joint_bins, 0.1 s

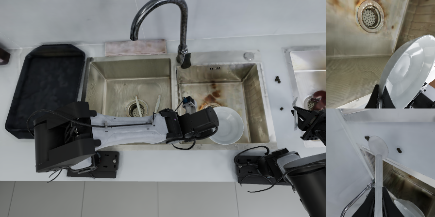R joints -68 67 30 -52 -53 26, 183 -398 96, 75 29 -60, -66 20 -72, 13. L joints -73 106 59 -11 1 -89, 122 -107 40, 13 -52 -84, 22 -81 54, 6. Camera 0 1 710, 29 7 -96, 3 -100 -6

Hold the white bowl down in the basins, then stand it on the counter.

128 128 128 128 128 128 0 131 138 133 134 127 128 0
